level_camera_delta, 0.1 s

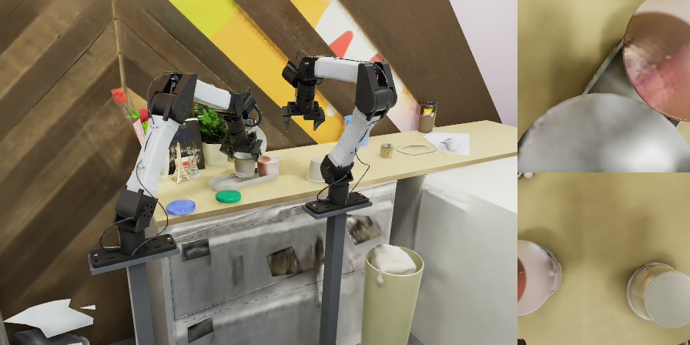R 146 363 1387, -3 89 45, 100 -1 8, 91. L -48 462 1363, 17 87 47, 94 0 -35, 88. Camera 555, 0 36 93, 100 0 0

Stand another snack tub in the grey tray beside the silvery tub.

R500500500500500500501 L493514499498500501482
